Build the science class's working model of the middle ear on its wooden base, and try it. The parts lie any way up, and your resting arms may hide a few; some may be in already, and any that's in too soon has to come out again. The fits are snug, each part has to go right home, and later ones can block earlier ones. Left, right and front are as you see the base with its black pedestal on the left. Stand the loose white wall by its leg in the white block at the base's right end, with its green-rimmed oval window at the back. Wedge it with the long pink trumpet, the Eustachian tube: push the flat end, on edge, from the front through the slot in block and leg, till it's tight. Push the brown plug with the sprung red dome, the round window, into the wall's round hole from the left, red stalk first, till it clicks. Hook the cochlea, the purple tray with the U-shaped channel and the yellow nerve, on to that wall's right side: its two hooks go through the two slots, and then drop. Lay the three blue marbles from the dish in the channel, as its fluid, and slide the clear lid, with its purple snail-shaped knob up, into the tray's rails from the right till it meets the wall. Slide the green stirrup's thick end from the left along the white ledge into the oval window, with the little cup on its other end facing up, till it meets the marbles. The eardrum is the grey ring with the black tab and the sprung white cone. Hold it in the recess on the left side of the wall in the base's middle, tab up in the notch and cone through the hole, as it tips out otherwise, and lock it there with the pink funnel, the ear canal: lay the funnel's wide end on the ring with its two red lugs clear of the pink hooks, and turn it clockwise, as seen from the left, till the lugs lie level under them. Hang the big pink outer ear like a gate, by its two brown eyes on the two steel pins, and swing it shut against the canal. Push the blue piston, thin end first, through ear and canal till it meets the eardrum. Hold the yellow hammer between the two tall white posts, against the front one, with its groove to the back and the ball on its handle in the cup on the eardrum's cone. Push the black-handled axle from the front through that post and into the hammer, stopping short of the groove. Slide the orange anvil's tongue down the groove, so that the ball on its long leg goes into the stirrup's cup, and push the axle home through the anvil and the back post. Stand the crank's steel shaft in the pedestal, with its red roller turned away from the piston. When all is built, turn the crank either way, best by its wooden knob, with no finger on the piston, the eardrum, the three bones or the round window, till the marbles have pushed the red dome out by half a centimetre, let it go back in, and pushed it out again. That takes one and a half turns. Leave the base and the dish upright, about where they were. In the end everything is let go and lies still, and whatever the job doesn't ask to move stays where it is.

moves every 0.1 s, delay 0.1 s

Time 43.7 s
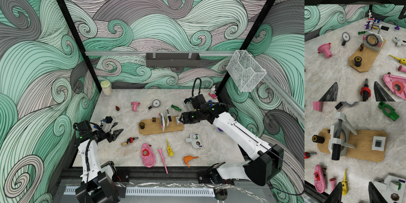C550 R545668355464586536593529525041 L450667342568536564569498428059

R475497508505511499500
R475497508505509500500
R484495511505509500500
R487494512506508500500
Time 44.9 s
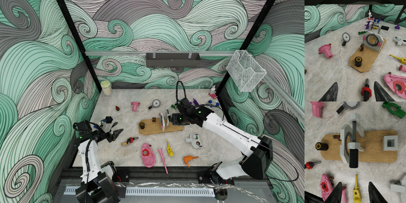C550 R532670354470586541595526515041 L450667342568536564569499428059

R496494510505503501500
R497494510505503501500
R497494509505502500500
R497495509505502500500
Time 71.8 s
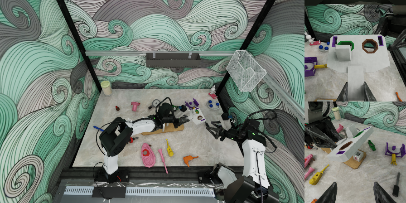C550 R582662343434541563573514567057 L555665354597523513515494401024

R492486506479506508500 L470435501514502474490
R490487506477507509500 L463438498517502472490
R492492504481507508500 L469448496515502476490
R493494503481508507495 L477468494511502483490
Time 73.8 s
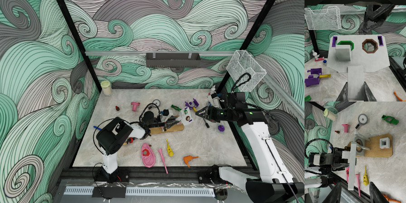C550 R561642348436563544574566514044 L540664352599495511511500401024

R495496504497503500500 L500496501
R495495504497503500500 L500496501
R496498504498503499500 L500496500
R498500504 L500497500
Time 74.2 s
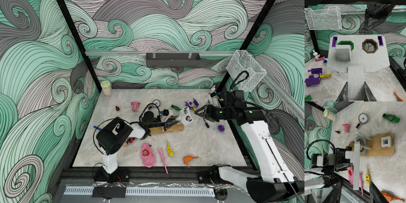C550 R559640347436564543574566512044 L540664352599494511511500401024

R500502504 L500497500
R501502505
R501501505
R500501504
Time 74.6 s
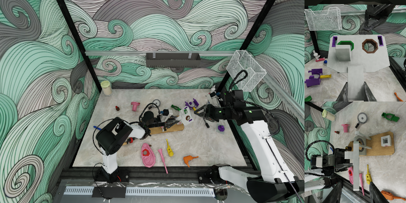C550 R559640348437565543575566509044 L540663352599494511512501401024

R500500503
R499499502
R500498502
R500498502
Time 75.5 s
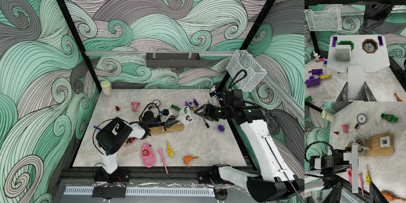C550 R559640348438565544575565510044 L540663352599494511512501401024

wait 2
R494504506501500501500
R488508511502500501500
R489509511
R490516509
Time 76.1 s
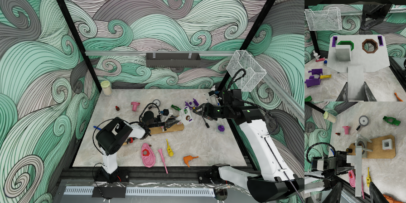C550 R557640350437563545574566513044 L540663352599494512512501401024

R491519508
R491520506497501499500
R494516504497501499500
R496514504497501499500
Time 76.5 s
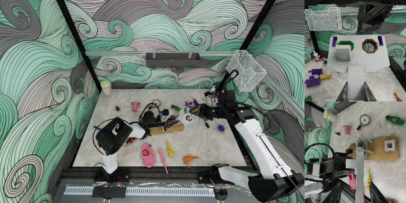C550 R553644352436563544574566513044 L540663352599494512512501401024

R496515503497501499500
R495517502497501499500
R495517502497501499500
R495517502497502499500
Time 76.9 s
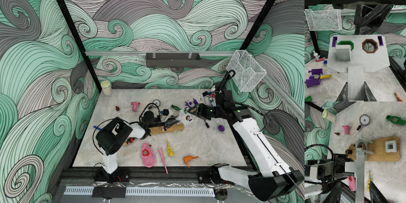C550 R552646353437564544575565513044 L540663352599494512512501401024

R495516503497502499500
R497514502497501499500
R499511501497501499500
R500510500497501499500
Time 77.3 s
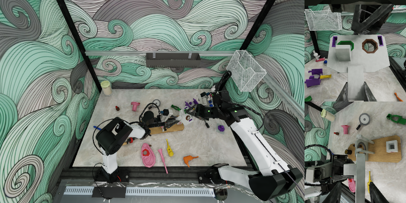C550 R550647354437564544575565512044 L540663352599494512512501401024

R501509499
R501509499
R500509499
R500509499
R500507499
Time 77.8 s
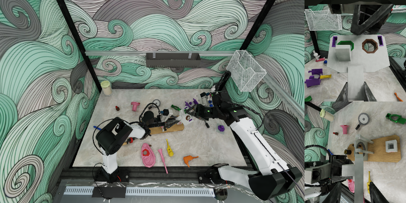C550 R551649354438565543575565511044 L540663352599494512512501401024

R500503499
hold
hold
hold
R500500500500500501460
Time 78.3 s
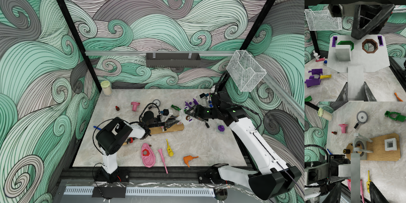C550 R551650354438566543575565510044 L540663352599494512512501401024

R500500500500500501460
R500499500501500500478
R500499499501500500489
R501499499501500500488
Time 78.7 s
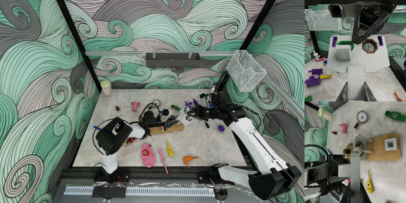C550 R550650354438566543575565509012 L540663352599494511512501401024

R501499499501500500488
hold
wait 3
L501500500500500500522
L501499500500500500522
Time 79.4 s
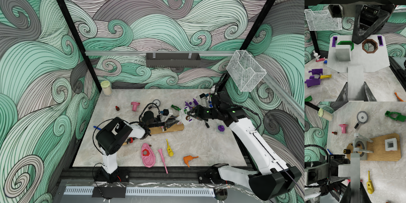C550 R550650354438565543575565510012 L540663352599494511512501401025

L501500500500500500520
R499497500 L500503499
R499497500 L500507499
R499497500 L500507499
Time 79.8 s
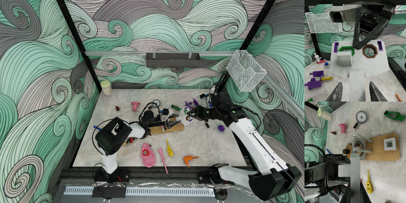C550 R551650354438566543576565509012 L540661352599493512512502401045

R499497500 L492507498
R499497500 L485508497
R499497500 L475509496
R499497500 L469507495
R499497500 L468504494
R499497500 L469504492
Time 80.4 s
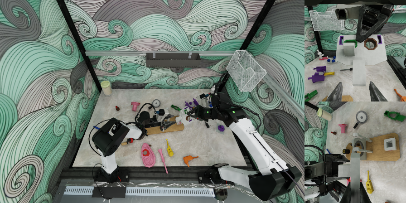C550 R551650354438566543576565509012 L531663353599494514514501401045

R503505509501501493490 L469509492495500507500
R506514517503503486490 L468515492490498514500
R506519523503503482490 L463513492489495517500
R506524525502503480490 L458516493490493519500
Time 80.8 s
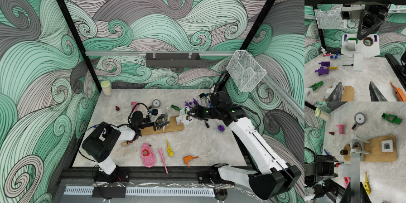C550 R551652356444570545581558510012 L521659352598499518518500402045

R507524526502503480490 L455524493489492520500
R506516520503503485490 L467530493489495517500
R506515519503503486490 L468531493490496516500
R504515520503502486490 L464530493491495515500
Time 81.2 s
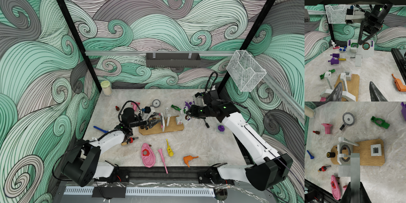C550 R552658360455577545588546510012 L510657352596510528528501404045

R503517523503502485490 L456523494493493514500
R502515521502502487490 L464518491495496511500
R502515522503502486490 L466520491494497511507
R502515524504501485490 L464523492493497511507
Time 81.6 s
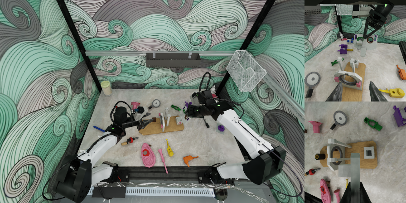C550 R552663364465582545593534510012 L497658352591519537537504407046

R501517525504501484490 L459519494494495510500
R501519526503501483490 L458513493496495509505
R501519526503501483490 L459510492496496507505
R501518526504501484490 L461510492495497506500
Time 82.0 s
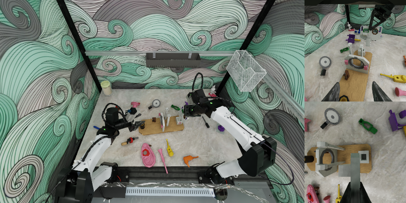C550 R551669369477586545597519513012 L481661353583529548548506413055

R501517523504501485490 L462512489494497504500
R501516521503501487490 L463512486494497503500
R500514520503501488490 L464511484494497502500
R500513517503501490490 L467509481494496500500
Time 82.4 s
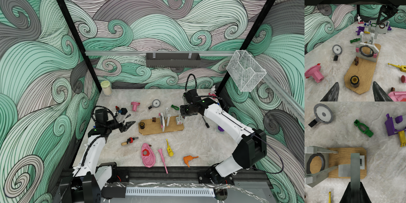C550 R551673373486588546599508514012 L467663354576535555557506418055

R501512514503501492490 L473508479495497498500
R501511511502501494490 L480508477495498496500
R502511510502502495490 L486506479496499496500
R502511509501502496490 L494504483497501495500
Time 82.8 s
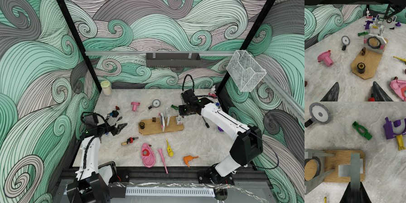C550 R550675376490587547599503515012 L454666350568539562566505425055

R502513507501502496490 L498503484498502495500
R502514506500502496490 L500502485498501495500
R502516505500502496490 L500502485498501494500
R503518504499502496490 L500503485498500494500
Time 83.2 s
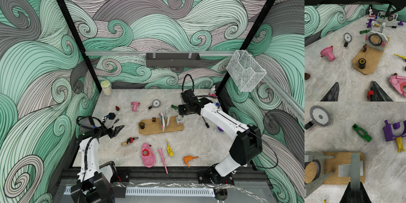C550 R549675377490587549599503515012 L451666347566539564568505427055

R504519503499502496490 L501505485498501493500
R504520502498502496490 L502506486497500493500
R504520502498502496490 L503507485497501493500
R504518503498502496490 L504506487497501493500
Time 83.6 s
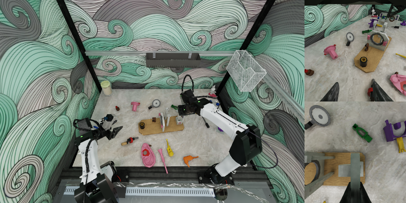C550 R549676377490587549599503515012 L449666345564538567571505430055

R504517503499502496490 L506506489497502493500
R504517502498502496490 L508505491497503493500
R504516502498502496490 L508505492497503493500
R504515502498502496490 L507504493497503493500
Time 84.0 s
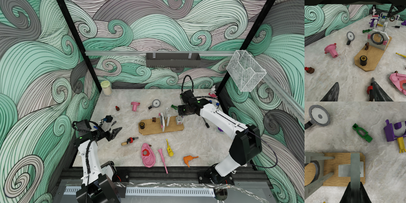C550 R549677377490587549599502515012 L448666344563538567571505430055

R504514501499501496490 L507504493497503493500
R503509500 L506504494497502494500
R501503501 L504503496498502496500
R500498502 L502501498
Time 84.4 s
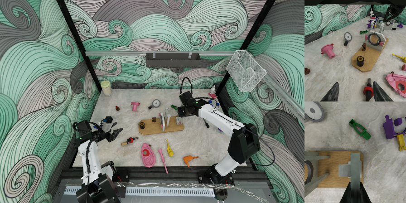C550 R551681377494588548599499514012 L450667342566536565570501428055

R499498502
hold
hold
hold
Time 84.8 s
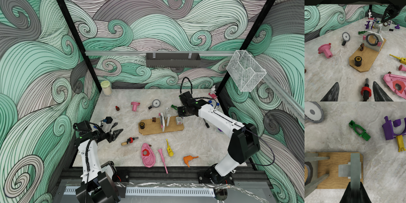C550 R551681377494587548599499514012 L450668342568536564569499428055

hold
R499498501500500501490
R499498501
R499499501
R499500501
R499501501
R499502501
R499503501
R499505500
R500506500
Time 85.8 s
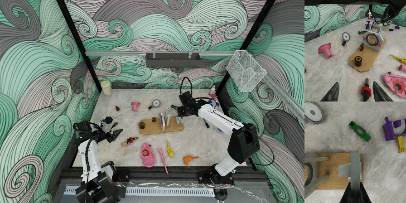C550 R550681378494587549599499514012 L450668342568536564569499428055

R500507499
R500509498
R501511497
R501510496
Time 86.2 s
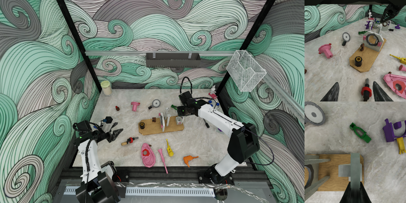C550 R550681379493586550599500514012 L450667342568536564569499428055

R501509496
R502509496
R502509496
R502509496
